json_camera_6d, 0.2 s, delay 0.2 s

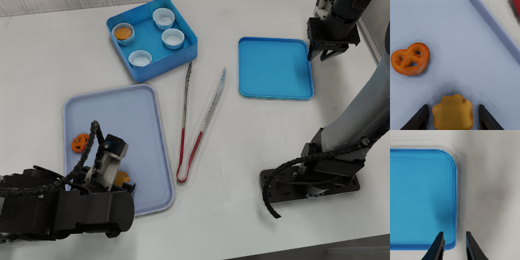R 294 -178 668, -1 40 92, 100 5 -1, 28. L -162 109 585, 19 -11 97, 93 35 -15, 61. Camera 597, 0 -40 -92
{"right": {"position": [0.294, -0.178, 0.668], "rotation": [0.051, -0.914, 0.402, 0.999, 0.051, -0.010], "gripper": 0.028}, "left": {"position": [-0.162, 0.109, 0.585], "rotation": [0.321, -0.932, -0.168, 0.927, 0.346, -0.146], "gripper": 0.061}}

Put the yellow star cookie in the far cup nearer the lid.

{"right": {"position": [0.294, -0.178, 0.668], "rotation": [0.051, -0.914, 0.402, 0.999, 0.051, -0.010], "gripper": 0.029}, "left": {"position": [-0.162, 0.109, 0.585], "rotation": [0.321, -0.932, -0.168, 0.927, 0.346, -0.147], "gripper": 0.055}}
